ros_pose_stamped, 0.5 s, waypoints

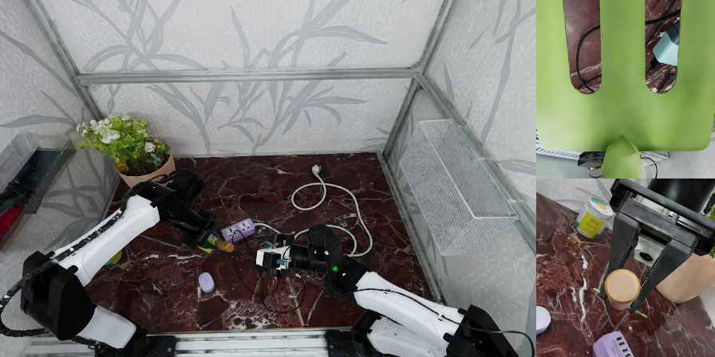R 184 -22 227, 30 94 -19, 81 -14 57, 51. L 226 85 188, -8 -53 -84, 83 -50 24, 23. Camera -151 -55 896, 65 0 -76, -2 -100 -1
right_pose: {position: {x: 0.1843, y: -0.0224, z: 0.2271}, orientation: {x: -0.453, y: -0.623, z: -0.605, w: 0.201}}
right_gripper: {position: 0.0506}
left_pose: {position: {x: 0.2263, y: 0.0850, z: 0.1876}, orientation: {x: 0.851, y: 0.443, z: -0.164, w: 0.229}}
left_gripper: {position: 0.0229}

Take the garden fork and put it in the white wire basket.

right_pose: {position: {x: 0.1837, y: -0.0217, z: 0.2294}, orientation: {x: -0.448, y: -0.624, z: -0.607, w: 0.202}}
right_gripper: {position: 0.0502}
left_pose: {position: {x: 0.2302, y: 0.0773, z: 0.1944}, orientation: {x: 0.849, y: 0.436, z: -0.165, w: 0.248}}
left_gripper: {position: 0.0000}
